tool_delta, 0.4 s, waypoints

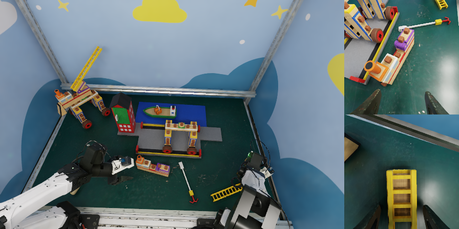R 399 885 295, 42 90 15, 34 -1 -94, 57. L -159 792 314, 75 62 23, 21 11 -97, 61. Camera 901, 3 78 62, 100 -3 0

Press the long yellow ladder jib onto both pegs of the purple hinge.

R500500500500500500443 L500500500500500500501
